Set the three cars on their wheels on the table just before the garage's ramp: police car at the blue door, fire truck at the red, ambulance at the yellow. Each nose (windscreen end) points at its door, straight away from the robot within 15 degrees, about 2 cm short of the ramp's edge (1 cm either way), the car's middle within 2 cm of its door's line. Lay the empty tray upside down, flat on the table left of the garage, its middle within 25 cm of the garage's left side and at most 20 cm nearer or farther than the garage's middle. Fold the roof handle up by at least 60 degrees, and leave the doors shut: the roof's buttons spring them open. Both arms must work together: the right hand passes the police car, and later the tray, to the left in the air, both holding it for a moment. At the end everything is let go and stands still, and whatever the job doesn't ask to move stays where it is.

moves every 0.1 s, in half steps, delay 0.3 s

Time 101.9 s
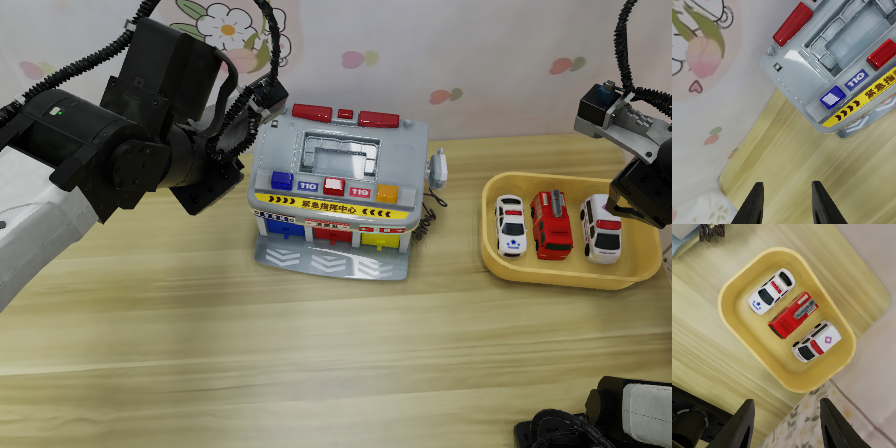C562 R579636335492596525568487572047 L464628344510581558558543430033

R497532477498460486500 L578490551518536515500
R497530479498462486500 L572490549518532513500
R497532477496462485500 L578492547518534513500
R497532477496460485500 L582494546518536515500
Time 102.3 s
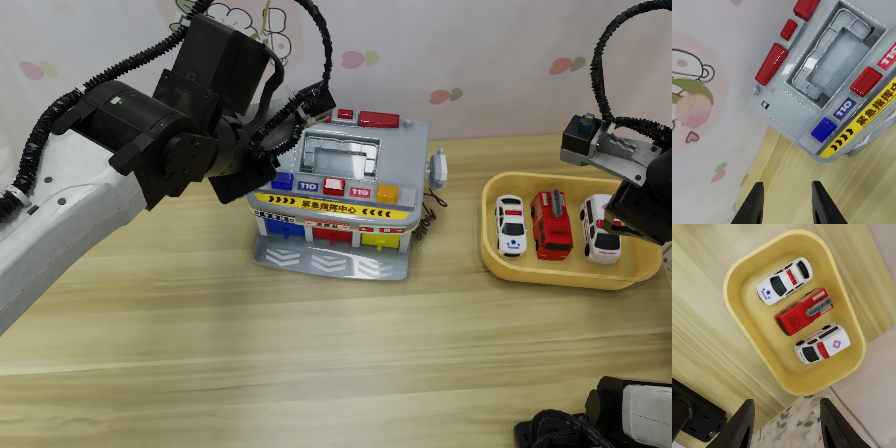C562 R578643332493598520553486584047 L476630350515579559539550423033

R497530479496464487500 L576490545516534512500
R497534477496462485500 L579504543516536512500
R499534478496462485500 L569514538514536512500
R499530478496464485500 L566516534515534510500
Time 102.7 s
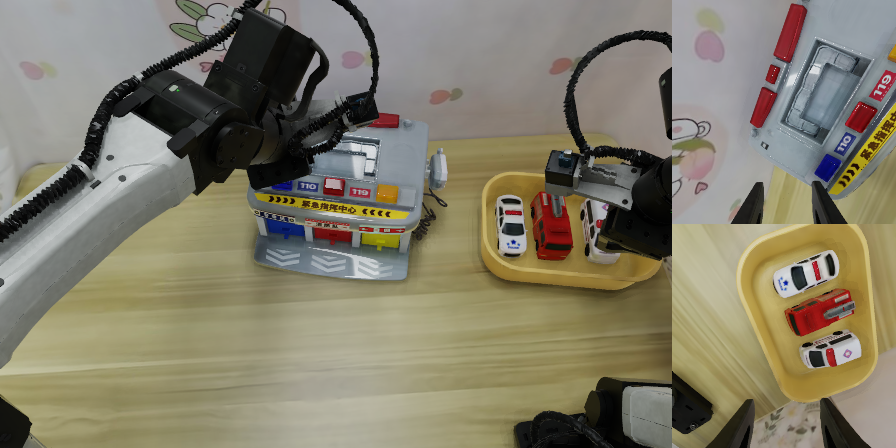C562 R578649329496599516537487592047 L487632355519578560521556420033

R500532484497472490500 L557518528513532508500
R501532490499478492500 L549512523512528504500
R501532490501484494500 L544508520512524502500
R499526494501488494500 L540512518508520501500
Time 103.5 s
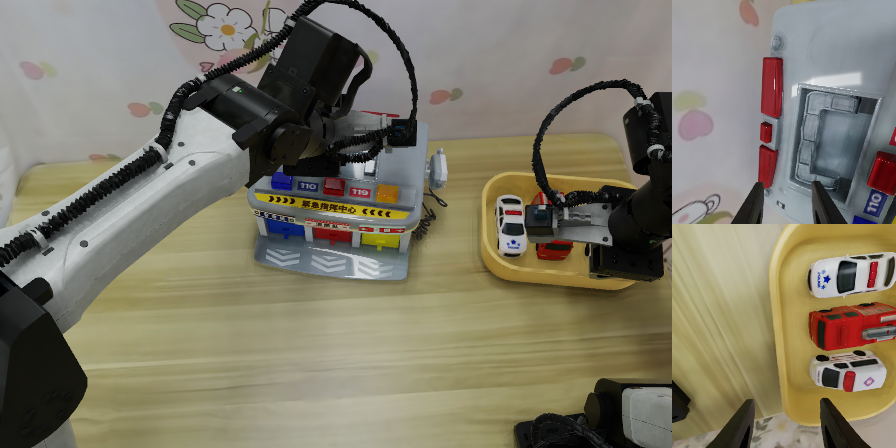C562 R577660326500599512516488598047 L496639361523576560496563422033

R499518492499492496500 L530524504502514500500
R499514492498492498500 L528528502500512500500
R499510492498494498500 L524526499498510500500
R499506490496494497500 L522522499498508498500
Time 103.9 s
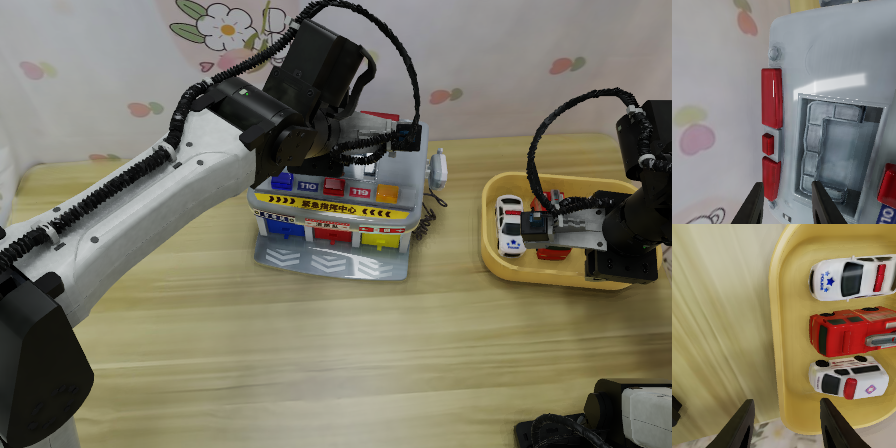C562 R577662326500599513514487598047 L498639362525575561492565424033

R499504490 L520520499498508498500
R498504488496496497500 L518518499496506497500
R498504488 L519520497496506497500
R498504488 L516518498496506497500
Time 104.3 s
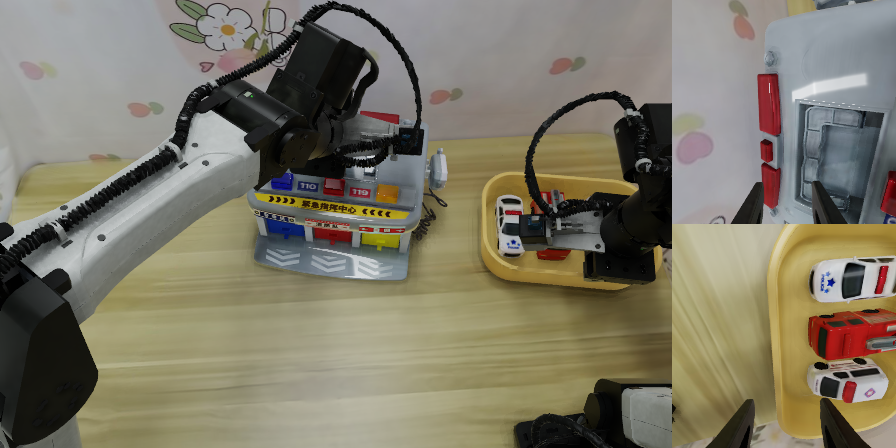C562 R577663326501599514512486598047 L499640363526575561490565425033

R501500492 L512510498
R501498494 L506502499
R501498496
R501498496
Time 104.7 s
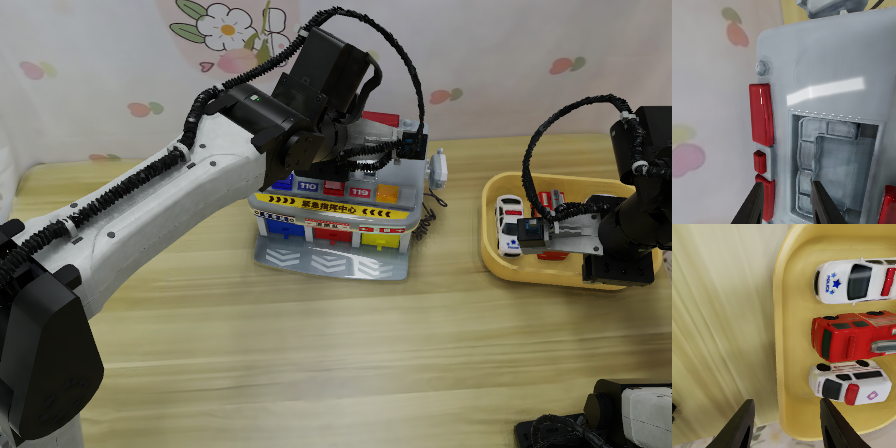C562 R577664326501599513511487599047 L501643362528575559488564424033

hold
hold
hold
R499500496
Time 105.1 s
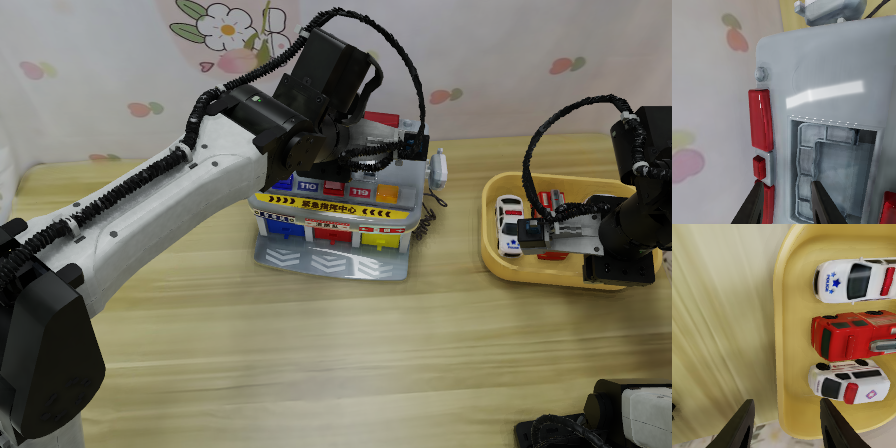C562 R577664326501599513511487599047 L501643362529575559488564424033

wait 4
R501522496
R501544496
R500558500498502502500
R500556516
R500548530508502501500
R499546532508502499500
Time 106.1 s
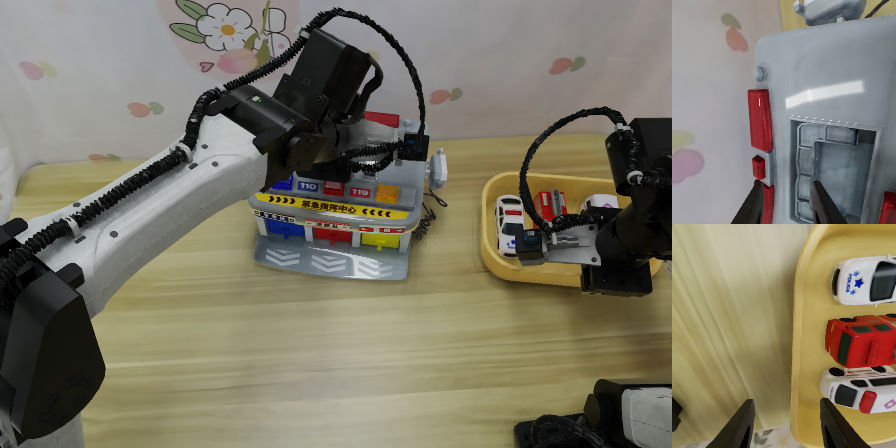C562 R577669321501600507510493599047 L501643362529575559488564424033

R502538531508502499500 L501510496500500502500
R500532528508502501500 L503520492497500504500
R500524528508502501500 L503518492
R501516524508502501500 L505516497
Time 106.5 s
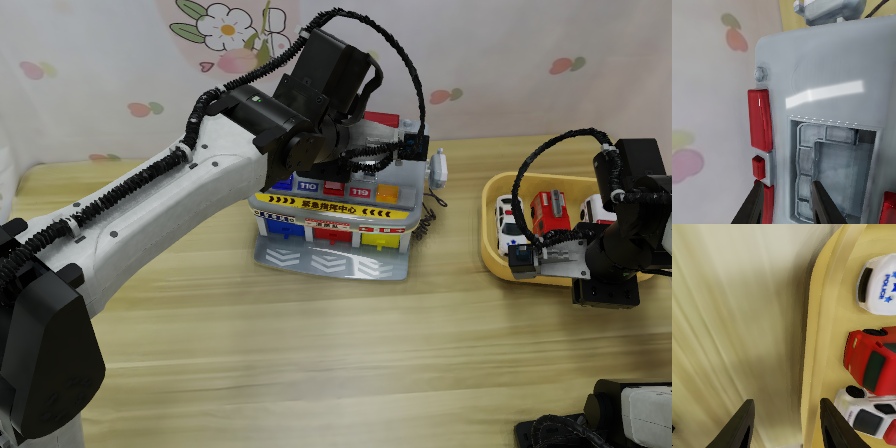C562 R577676322501600508510492599047 L501643362529575559488564424033

R501510522506502501500 L502518502500498502500
R501506518506502501500 L499516504
R501506518 L499512510500496502500
R502506516 L494516513
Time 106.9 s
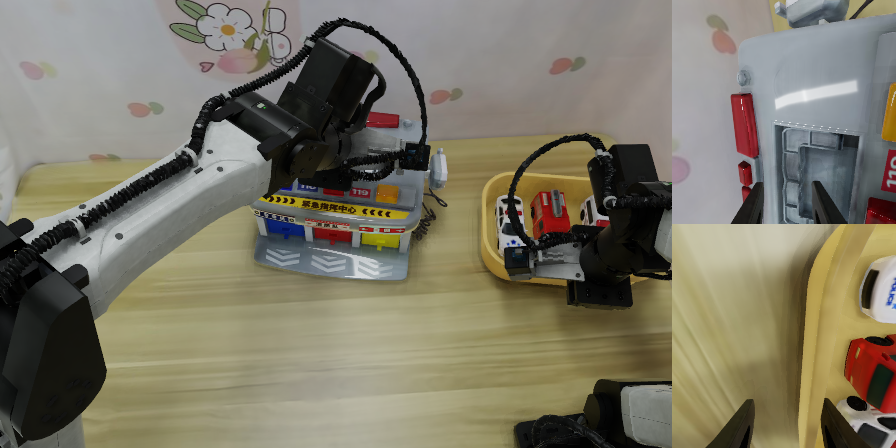C562 R577678323501600509510491599047 L502646360528577557486562423033

R502506516 L494516513
R502506512502502500460 L492514515500494502500
R503504508502502500460 L490514515500494502500
R501502504502502500475 L490514515
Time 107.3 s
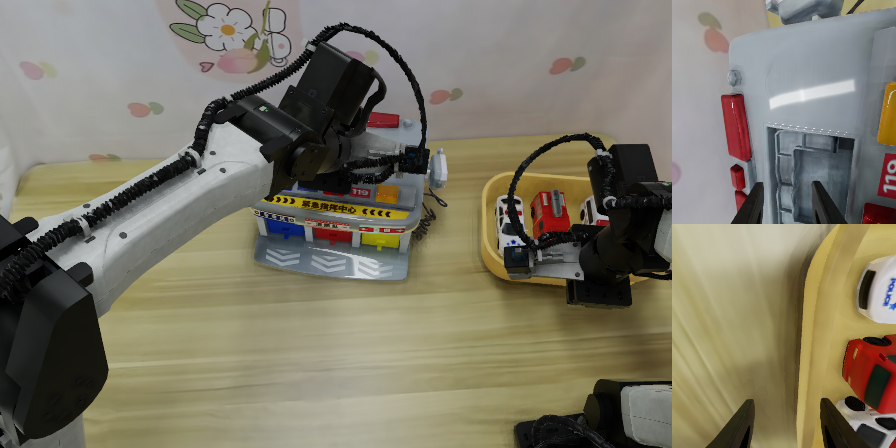C562 R577678324501600510510490599047 L502648361528578557486562422033

L492510513
L492506513
L492506513
L492506513
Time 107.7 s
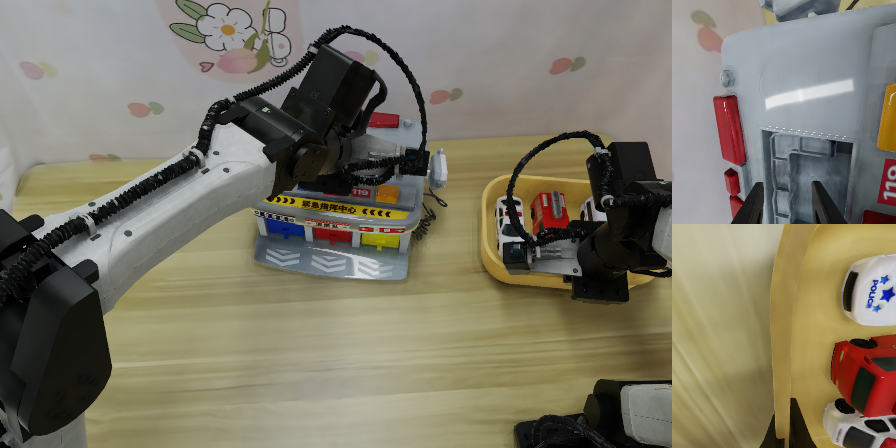C562 R577679326502599512510488599002 L502649361528578556486561422033

L492506513
L492504513
L492500511
L495494509
L497492508
L499492504
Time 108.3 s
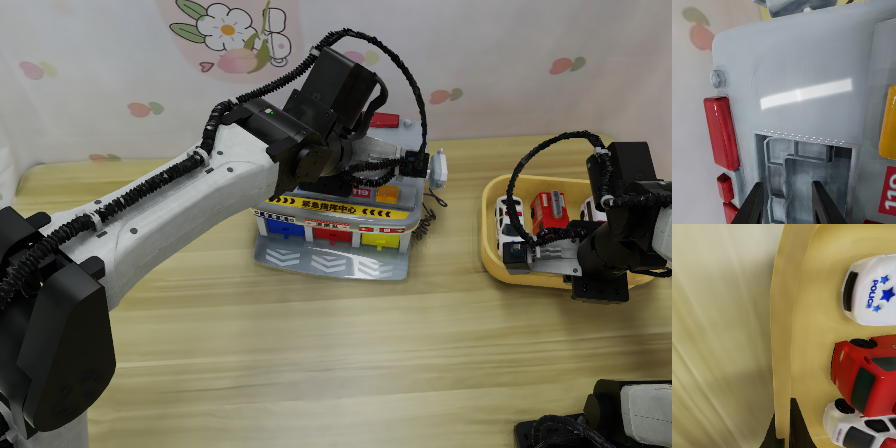C562 R577679326502599512510488599002 L502650361527579556486560422033

L499494504
L500494502
L500494502
L500494502
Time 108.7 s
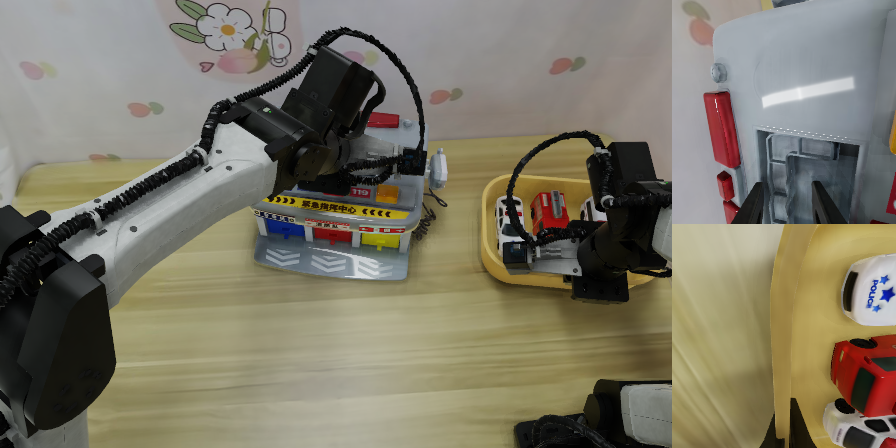C562 R577679326502599512510488599002 L501650362526578556487561422033

L500494502
L502494502
L502494500
L502496502
L500496500
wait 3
R498488498498502500498 L486498510500498500500
R496474499500504500498 L473498518500494500500
R488468496500516500498 L469498520500492500500
R482462496500526500498 L473500516500494500500
R470464500502536500498 L487494506
R465466507504544499498 L494488501502500500500
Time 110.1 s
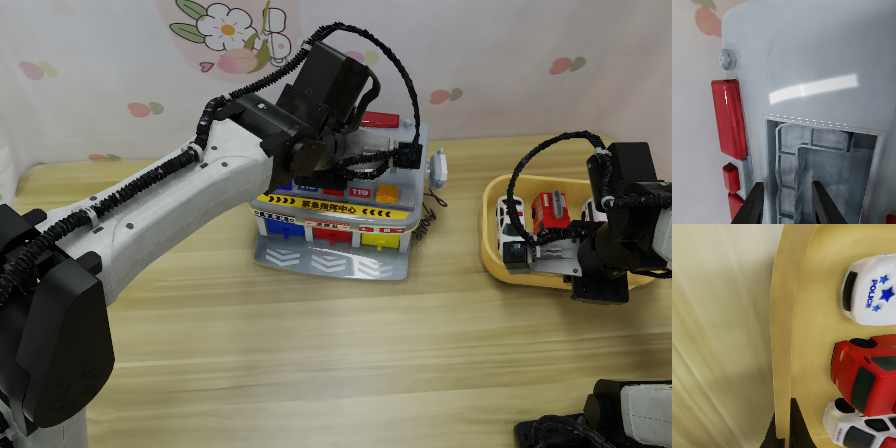C562 R577679325502599512512488598002 L499650364525578557489561422033

R464468513506552499498 L496482499502500498490
R465470517506556499498 L497476495502500498490
R468472524508558497498 L498472498505500497495
R467474532511560495498 L498468498505500497500
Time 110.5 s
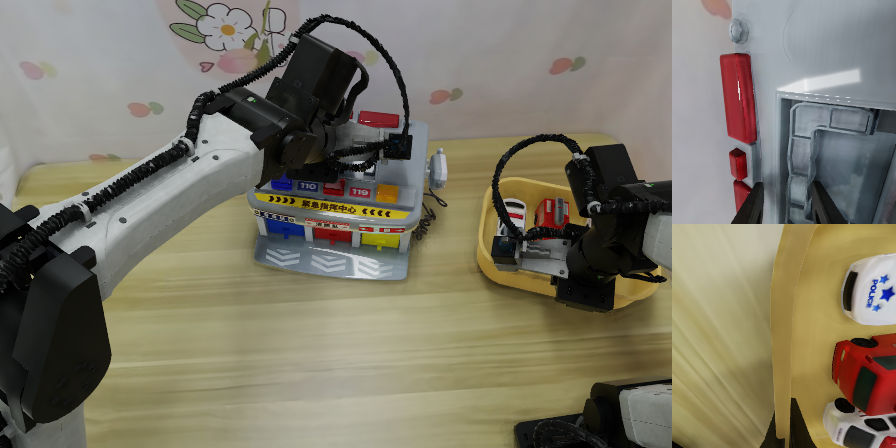C562 R571677322503600508531492595002 L496649365524578558491561422028

R469476536511560495498 L498468498505500497500
R470476538511560495498 L498468498505500497500
R472478540511560495498 L498468498505500497500
R472478540511558495498 L498468498505500497500
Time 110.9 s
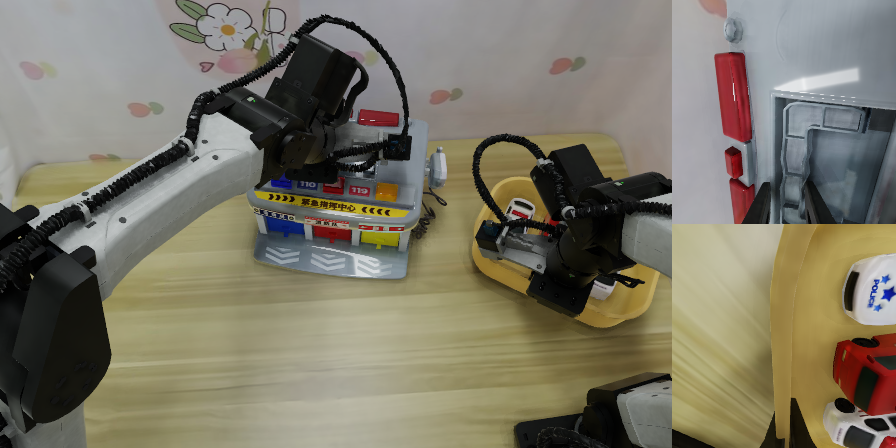C562 R566677321505600505556493583002 L496649365524578558491561421024

R474478541511558495498 L500470498505500497500
R474478541511558495498 L500472498506500497500
R476478543511556495498 L500474500506500497500
R475478545511556495498 L500478500505500497500
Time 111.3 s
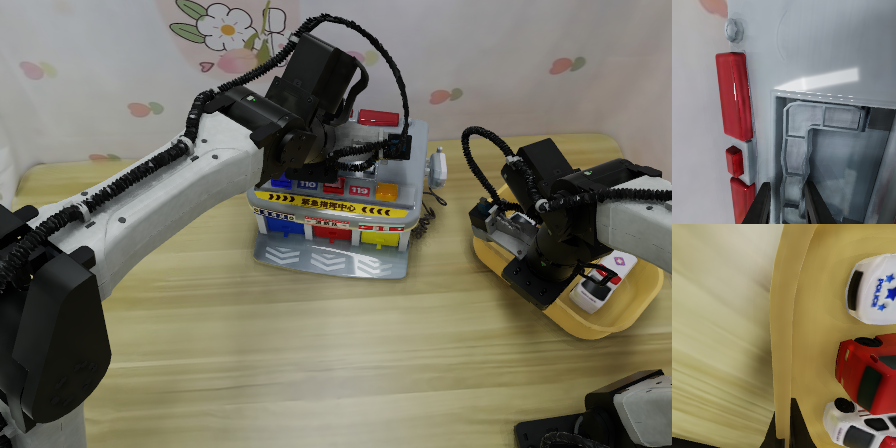C562 R561677323508600503577492563002 L496649365524578558491561421024

R477478547511554495498 L502488502
R477478547511554495498 L502496502
R479478548511554495498 L502506502
R481478548511552495499 L500514500
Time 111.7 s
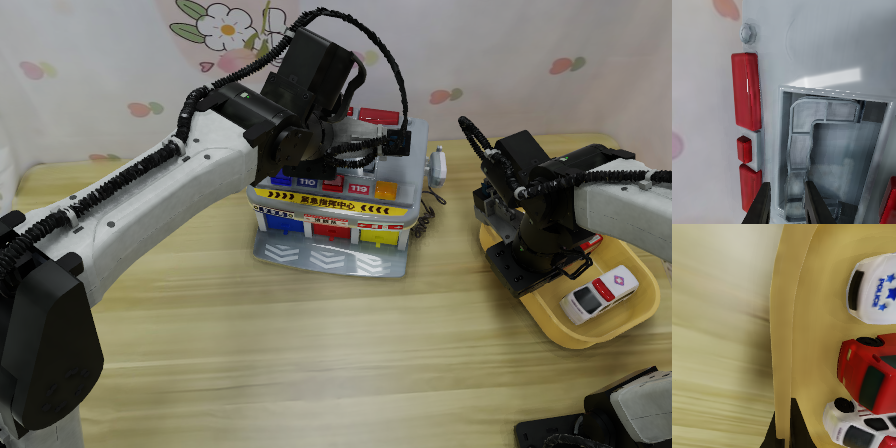C562 R559677325510600499592491539002 L496645365525577559492563423024

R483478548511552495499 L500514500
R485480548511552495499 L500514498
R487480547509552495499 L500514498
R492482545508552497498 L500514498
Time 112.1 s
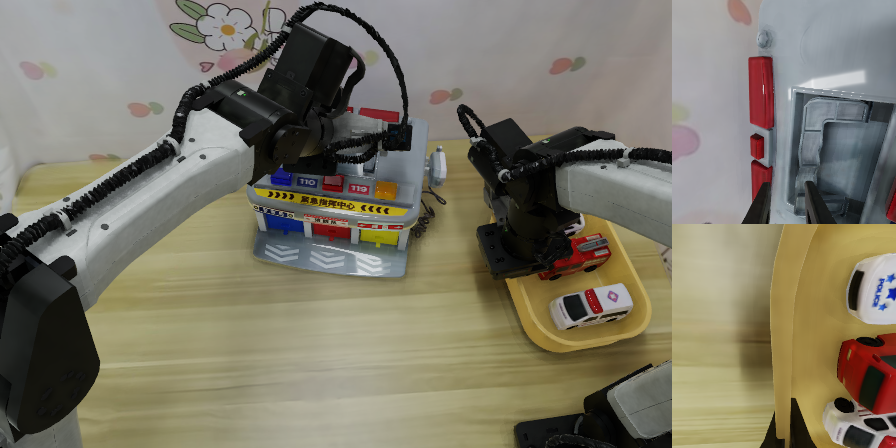C562 R557676329511599497599489511002 L496644365526575560492564423024

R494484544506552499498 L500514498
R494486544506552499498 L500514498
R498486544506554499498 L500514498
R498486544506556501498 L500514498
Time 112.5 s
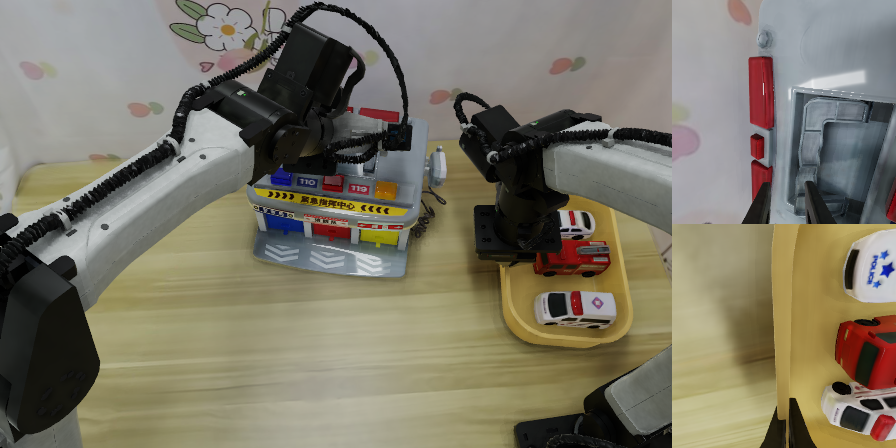C562 R556676332512599495599487489002 L496644365526575560492564423024

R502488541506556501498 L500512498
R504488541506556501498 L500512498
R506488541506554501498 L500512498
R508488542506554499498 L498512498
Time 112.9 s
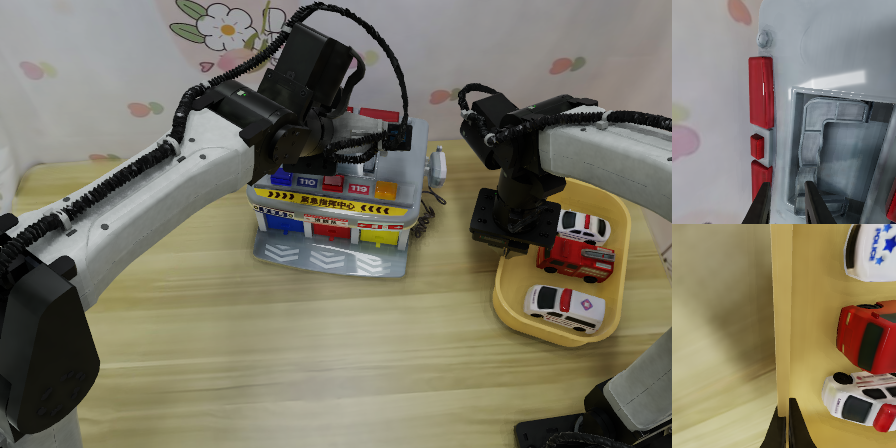C562 R557676336512599492590486459002 L496644365526575560492564423024

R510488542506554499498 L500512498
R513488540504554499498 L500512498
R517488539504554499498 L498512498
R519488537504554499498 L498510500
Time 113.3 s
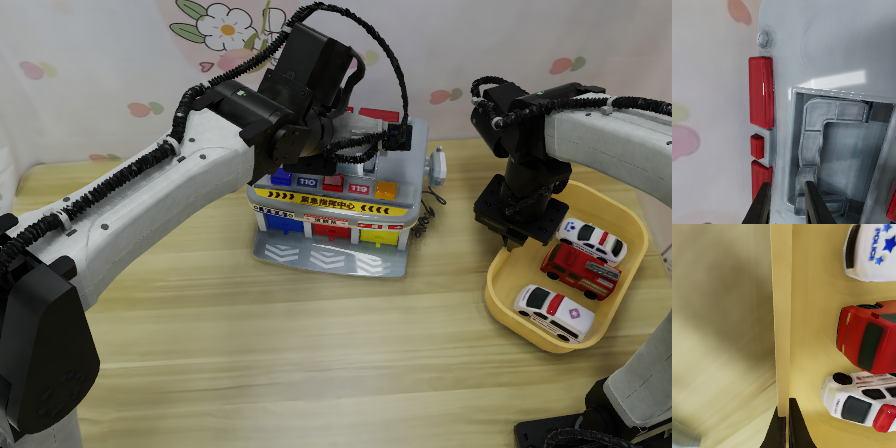C562 R559676338510599490578486439002 L496644365526575560492564423024

R522488533504554499498 L498510498
R522488531504552499498 L498508498
R524488532504552499498 L498506498
R524488532504552499498 L498504498
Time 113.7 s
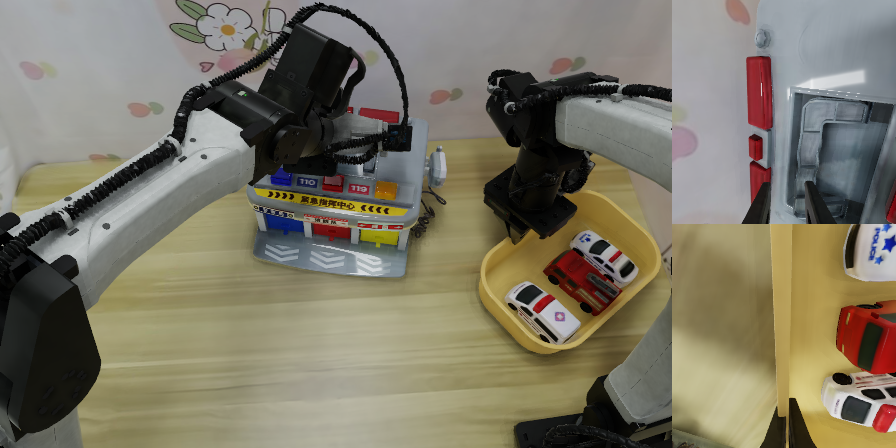C562 R562676340506599487554486417002 L496644365525576560492564423024

R522490529504548499498 L500504498
R520494527504542499498
R514500526504530499498
R509506525504518499498
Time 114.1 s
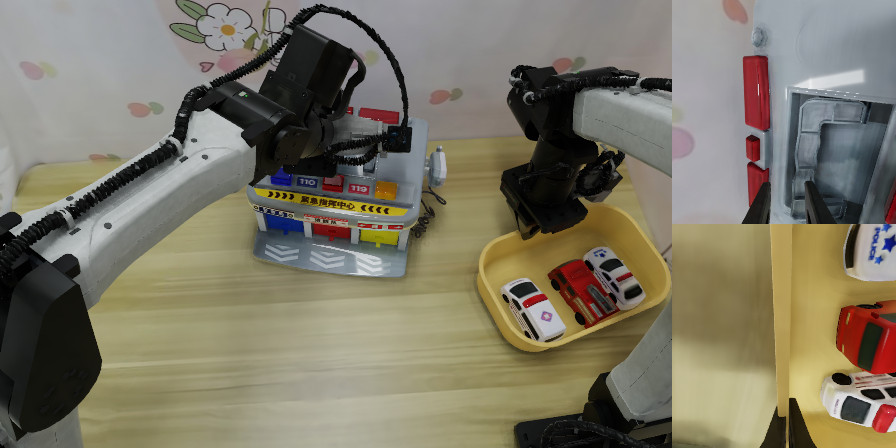C562 R566676342503599486530486406002 L496645365525576560492563423024

R505512525504510499498
R505516525505506497499
R505522525505504497499
R505522525505502497498
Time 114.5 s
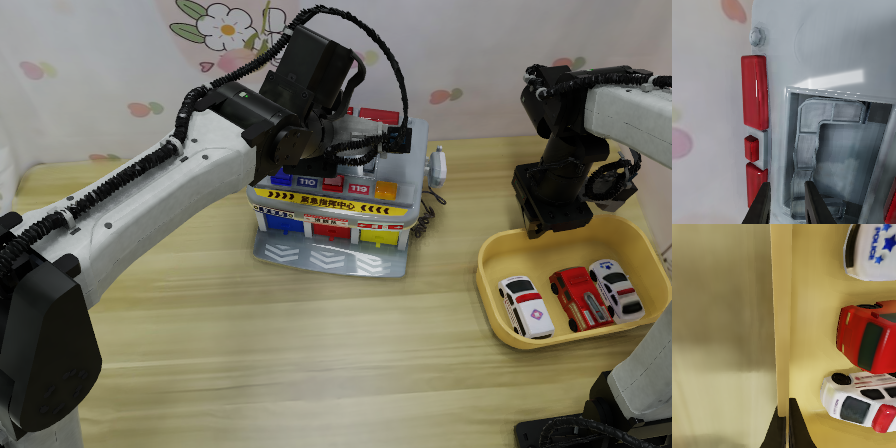C562 R567676341501599485518485403002 L496645365525576560492563423024

R505524525
R505526525
R504526527
R505526525
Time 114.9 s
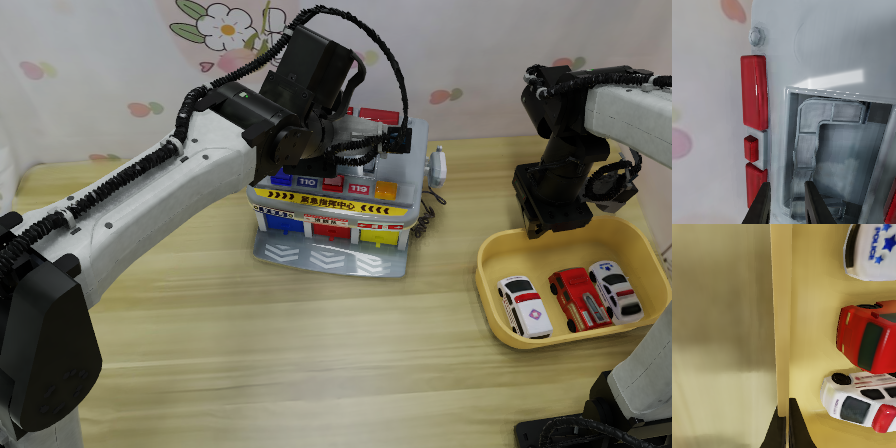C562 R567676341501599485517485403002 L496645365525576560492563423024

R505526525505502497529
R504526527505502497528
R505522525506500497519
R505506523508498499500
R506494517508498499500
R505492509
R501492504
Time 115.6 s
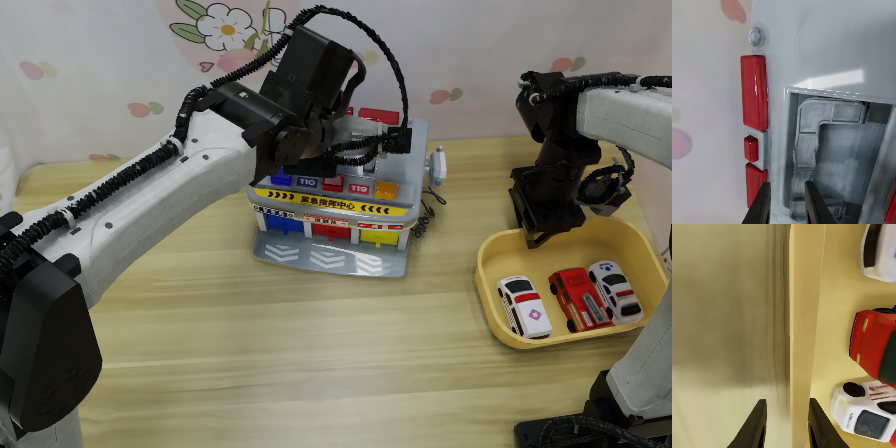C562 R567680343501599485515485402029 L496645365525576560492563423024

R499492504
R499492504
R499492504
R499492504
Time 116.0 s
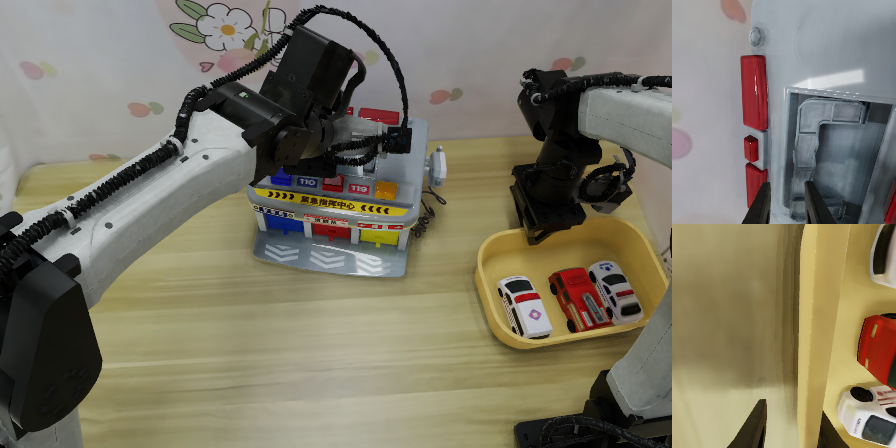C562 R568680344502599487515486402029 L496645365525576560492563423024

R499492504
R499492504
R499492504
R500494502
R500494502
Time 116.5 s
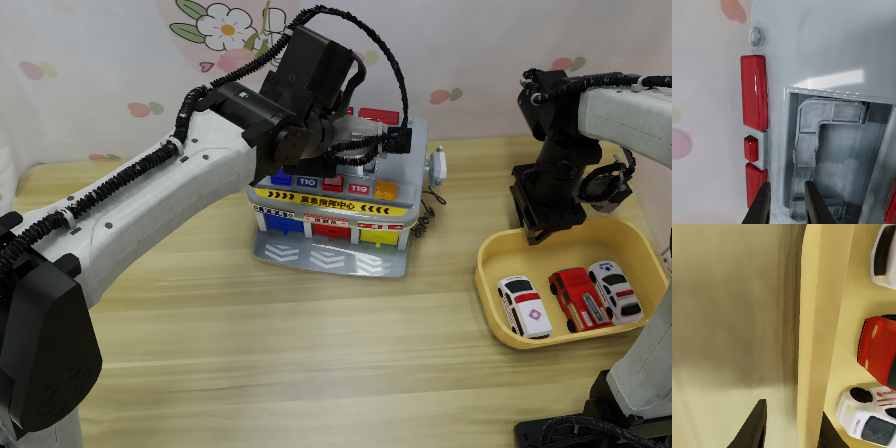C562 R568680344502599487516487402029 L496645365525576560492563423024

R500494500
R500494500
R500496500
hold
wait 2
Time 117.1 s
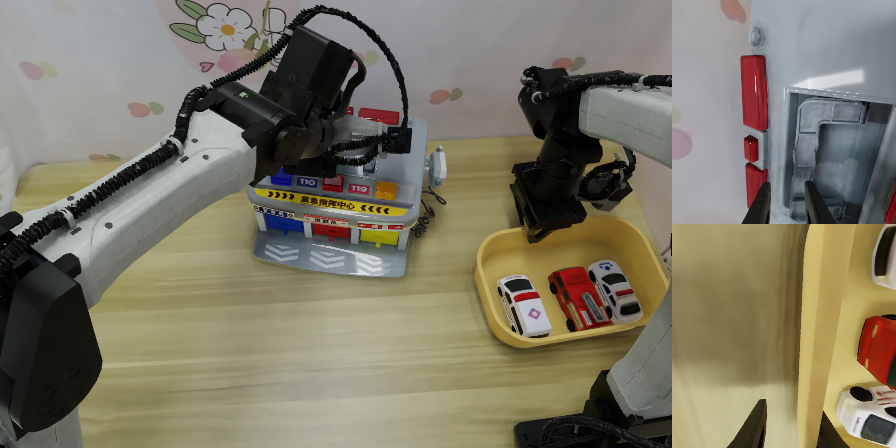C562 R568679345502599488516488402029 L496645365525576560492563423024

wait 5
R498472500 L502500498500502500510
R497442504 L506500497500502500510
R501428496500486500523 L506500497500502500505
R504428484502472498523 L505500497
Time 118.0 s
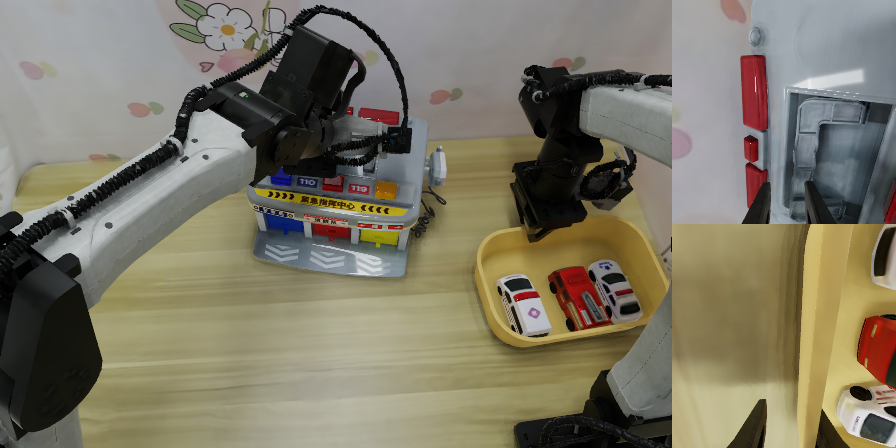C562 R568679345502599488516488402029 L496645365525576560492563423028

R507456463500458498512 L504506499
R510478455501450496500 L504510499
R511494453501444494500 L504518499498502502500
R511506447501440494500 L504524501495502503500
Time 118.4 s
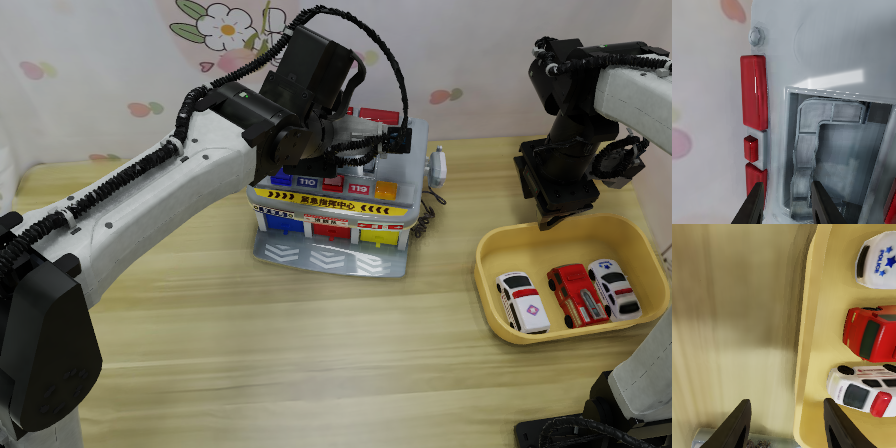C562 R568667346502600493524493403052 L496645365525576560492563423033

R511508453501438494500 L506522501
R510506459505438495500 L506516501
R507506467507436495500 L506504501
R506506471509436495500 L504498501
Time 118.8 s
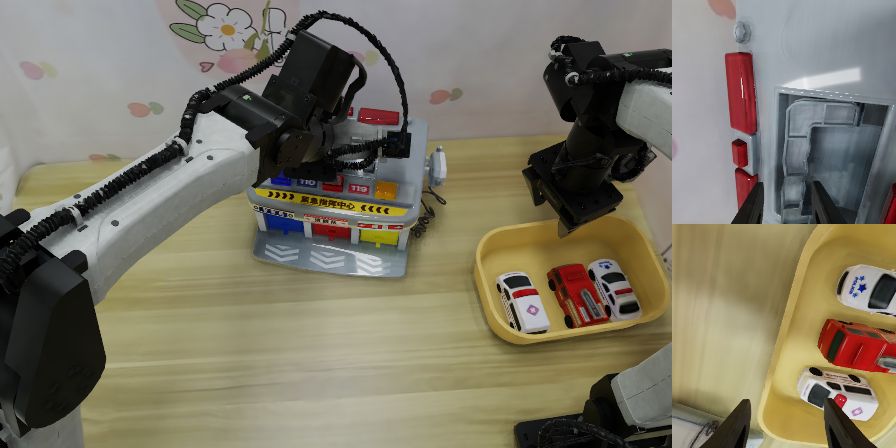C562 R571663339505600497547495412052 L496649365524578558491561421033

R506508475510436497500 L506498501
R503508478512436498500 L506498501
R505508480512436498500 L506498501
R504506484514436498500 L504498501
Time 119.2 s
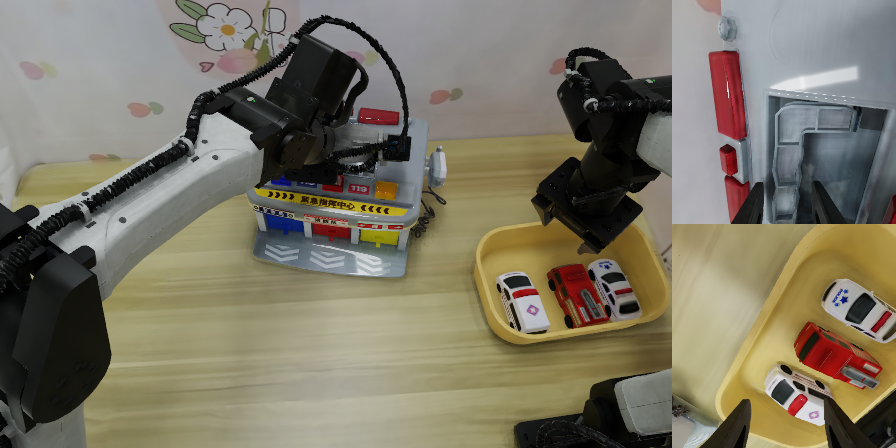C562 R573661333506600502570497429052 L496650365523578557491561421033

R504508484514436498500 L504498501
R504508484514436498500 L504498501
R504508484512436498500 L504496501
R504506484512436498500 L504496501
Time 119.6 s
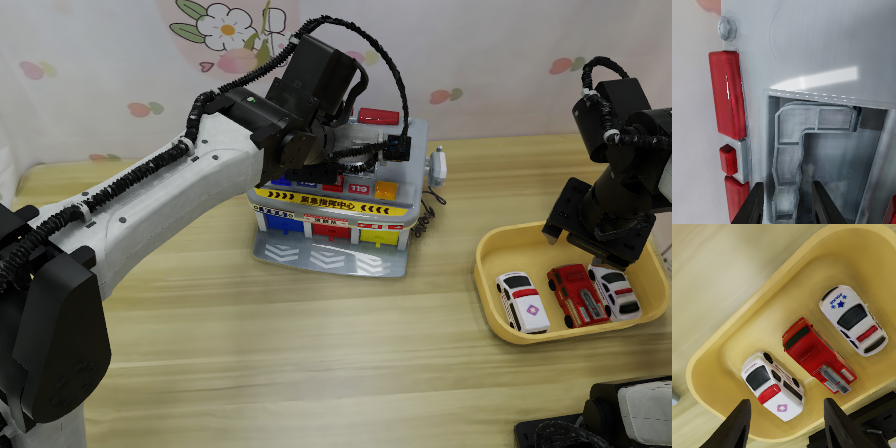C562 R573659328505600507586499450052 L496650365523579557491561421033

R502508484512436500500 L504498501
R499508480512436502500
R497508479510436503500
R493508477508434503500
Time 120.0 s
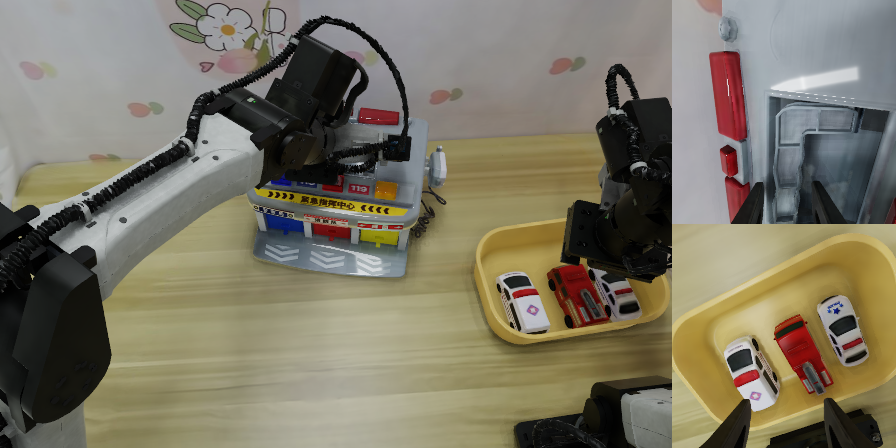C562 R575658323504599515597499476052 L496650365524578558491561421033

R490522486505446505500
R487536492501460504500
R484544500499470506500
R485540506499478506500
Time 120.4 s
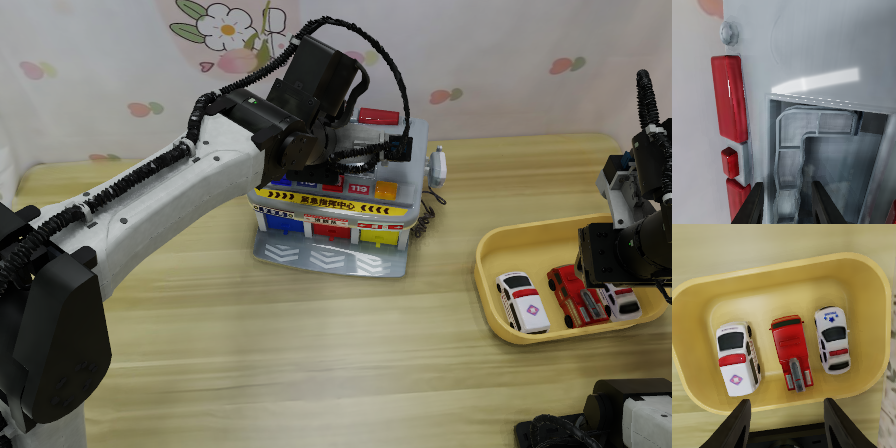C562 R578655319501597524600498506052 L497650365524578558490561422033

R486534514505484507500
R485532522507486507500
R486532524509488507500
R486528526511488508500
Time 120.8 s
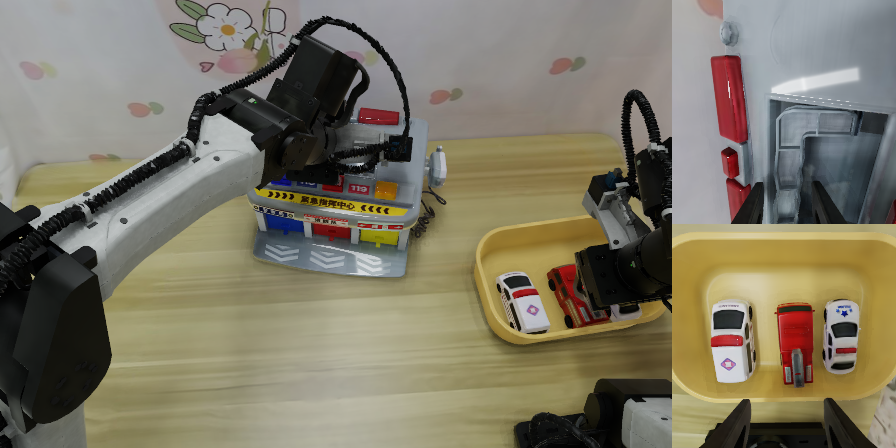C562 R577660316499598519599498516052 L497650365524578558490561422033

R486522526511492508500
R486516526511494508500
R486512524509494507500
R487512522509496507500
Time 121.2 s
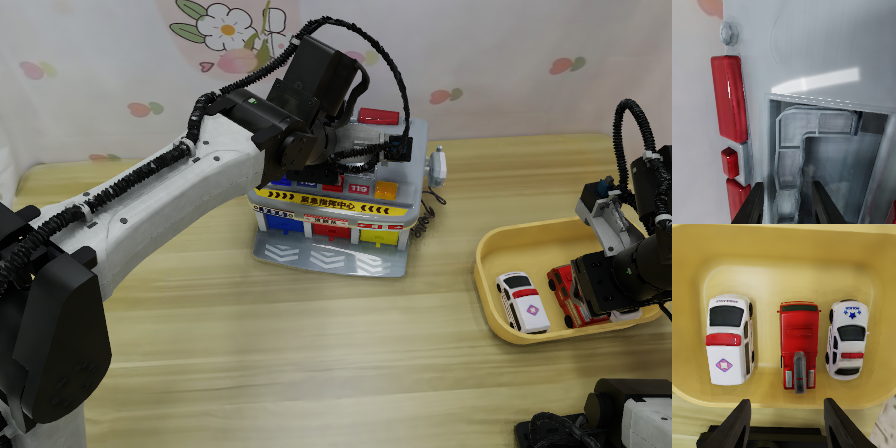C562 R577663316498598518598498521052 L497650365524578558490561422033

R487514522509496507500
R487514522509496507500
R489510521507496505500
R493504519507498505500
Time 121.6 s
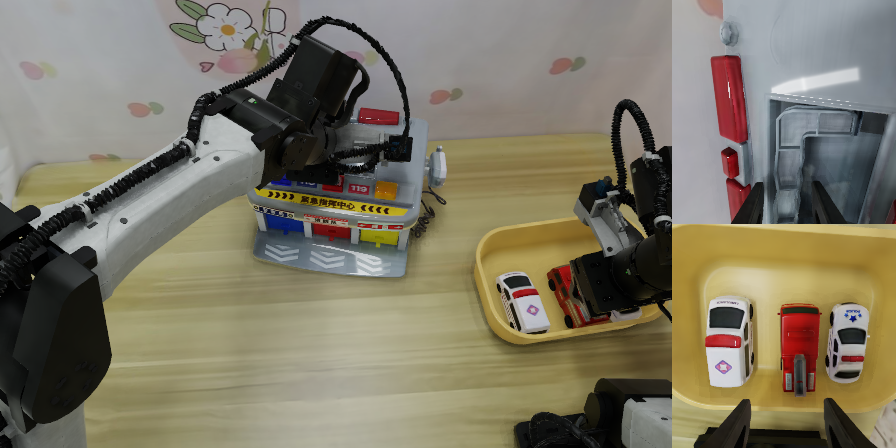C562 R577663316498598519598498521052 L497650365524578558490561422033

R496502516
R497504508
hold
hold
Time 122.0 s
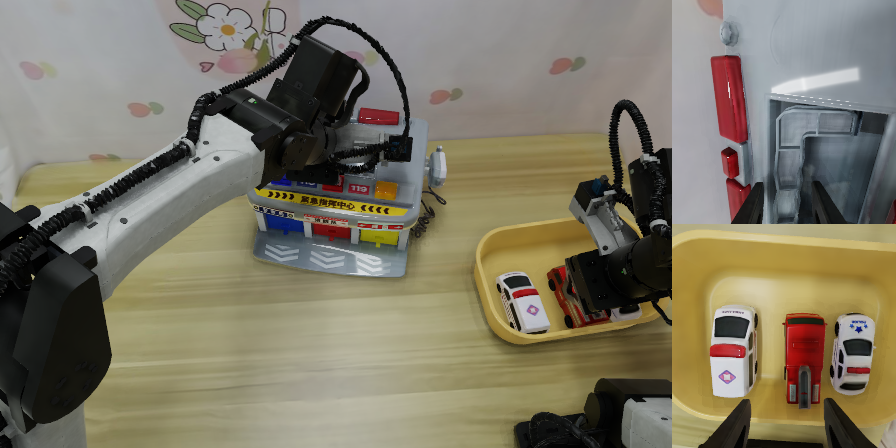C562 R576664319495597523597500523052 L497650365524578558490561422033

hold
hold
hold
R509500493
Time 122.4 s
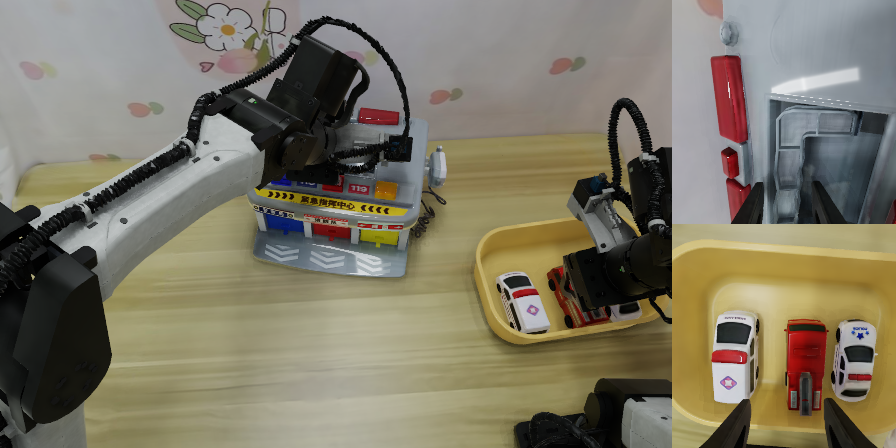C562 R575665319494597523597500523052 L497650365524578558490561422033

R516500490
R520498487
R516498484
R513496482
R511496479
R511496477
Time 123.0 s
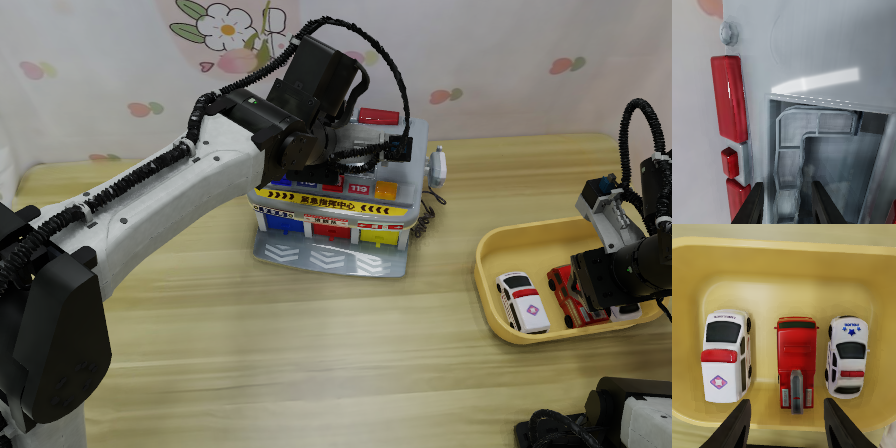C562 R579665319495597524598500520052 L497650365524578558490561422033

R505498478
R501500480496496499500
R495500481494496501500
R495500481
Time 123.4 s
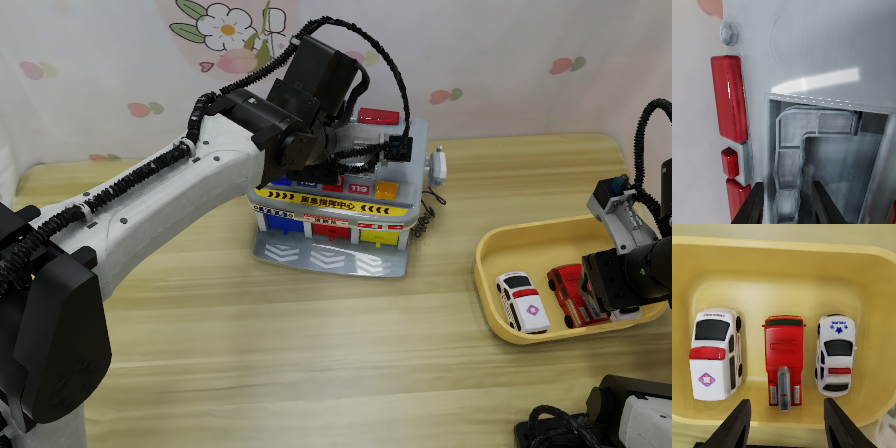C562 R582664319495597526598499521052 L497650365524578558490561422033

R495498481
R495498481
R496498485
R497498492
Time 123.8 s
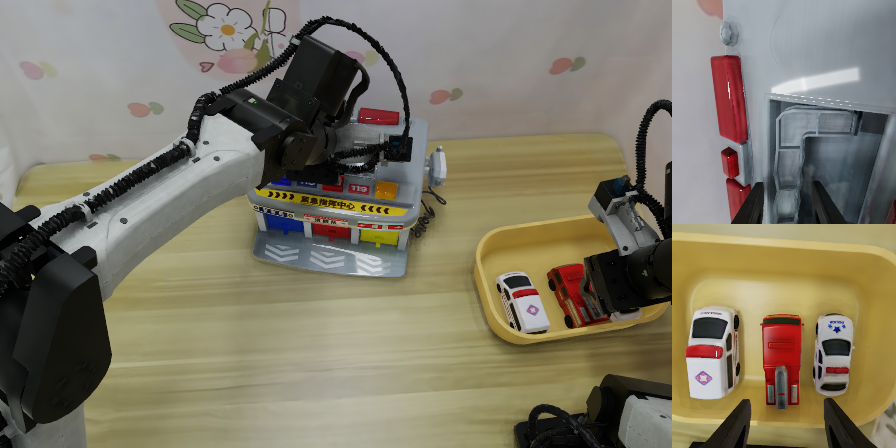C562 R582664319495597525598499522052 L497650365524578558490561422033

R499498496
hold
hold
hold
